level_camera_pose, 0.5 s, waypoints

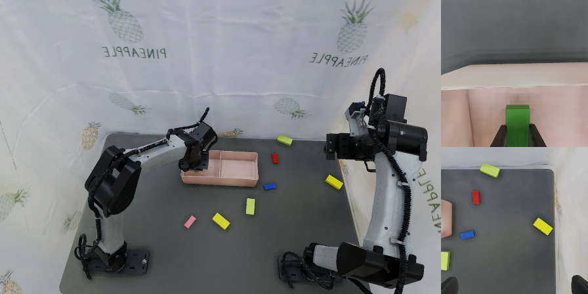R 355 626 379, 1 90 44, 100 0 -4, 94. L -77 884 460, 5 97 22, 100 -4 -6, 18. Camera 926, 1 85 52, 100 -2 0
R589656345501590544600500496094 L481721365505597522600496494018

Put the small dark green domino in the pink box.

L479726366500597524600501495000
